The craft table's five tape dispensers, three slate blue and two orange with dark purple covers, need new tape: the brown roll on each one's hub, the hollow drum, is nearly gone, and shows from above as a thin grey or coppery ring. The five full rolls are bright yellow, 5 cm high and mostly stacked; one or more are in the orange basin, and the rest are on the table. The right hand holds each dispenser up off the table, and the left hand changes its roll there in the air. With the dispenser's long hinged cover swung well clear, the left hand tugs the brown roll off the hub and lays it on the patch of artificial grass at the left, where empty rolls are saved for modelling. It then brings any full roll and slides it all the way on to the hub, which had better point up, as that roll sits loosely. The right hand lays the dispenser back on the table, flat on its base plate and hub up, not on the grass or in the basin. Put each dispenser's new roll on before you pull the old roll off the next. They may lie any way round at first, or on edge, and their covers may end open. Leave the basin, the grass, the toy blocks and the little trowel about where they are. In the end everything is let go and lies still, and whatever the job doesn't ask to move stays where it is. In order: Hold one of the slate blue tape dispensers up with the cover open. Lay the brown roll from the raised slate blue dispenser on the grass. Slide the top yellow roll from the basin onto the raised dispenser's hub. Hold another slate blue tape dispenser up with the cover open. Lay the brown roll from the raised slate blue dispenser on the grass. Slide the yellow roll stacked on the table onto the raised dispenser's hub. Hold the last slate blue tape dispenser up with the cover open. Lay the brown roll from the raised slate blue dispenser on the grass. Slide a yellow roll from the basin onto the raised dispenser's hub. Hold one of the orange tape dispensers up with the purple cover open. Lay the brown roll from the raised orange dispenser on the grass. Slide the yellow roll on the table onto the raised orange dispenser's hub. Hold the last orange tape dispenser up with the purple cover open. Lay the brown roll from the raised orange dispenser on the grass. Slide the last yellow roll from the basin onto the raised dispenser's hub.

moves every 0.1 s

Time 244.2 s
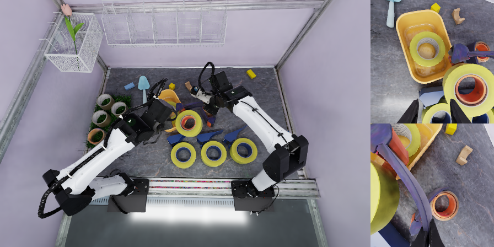C568 R520677347467588534544483588003 L471663323510583555597479513041

R541495509500512502497 L460501499509517509500
R536495507500510501497 L476503500506514507500
R535497508500511501497 L477502501506515506500
R533500511499511502497 L475501502507516506500
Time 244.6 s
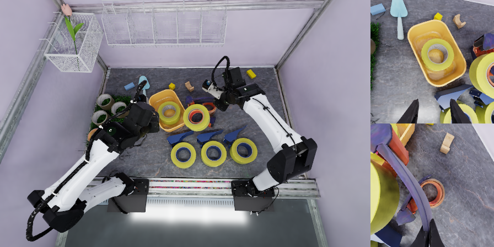C568 R531675351470587538555483582003 L460661322512579560599484501041

R537502514499513502497 L465502500508516507500
R529502510499511502497 L477501500507514506500
R531504515499512501497 L480500500507516506500
R529506519499513502497 L477501502507518506500
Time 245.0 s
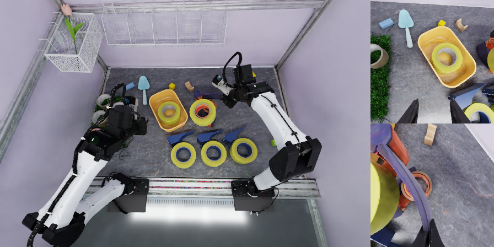C568 R542675355473587541564485575003 L448660322515574566599488491041

R532507525500515502497 L467502501508518506500
R524507522500512502497 L480500500507516505500
R524509530500513501497 L486499500507519505540
R523509536501514502497 L484500501508521505540
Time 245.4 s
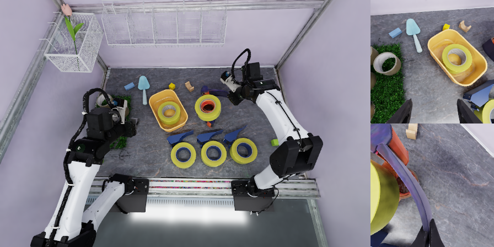C568 R550677360476587542574488567003 L437658321517570570598494482069

R527509542502516502497 L471500501509520505532
R521508532502513501497 L483501501507518504512
R522509535502514501497 L502501501505518502506
R520510539502514500497 L514503501503515500500
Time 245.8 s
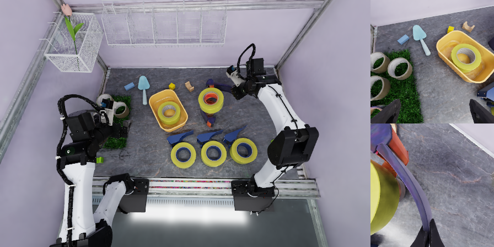C568 R556679369479587544582491557003 L428657321520566572596500473091

R524512546502516500497 L512504502501510499500
R519512536502513499497 L508505502500507499500
R522514536502515499497 L506505502500505499500
R520514539502515499497 L505505502500504499500
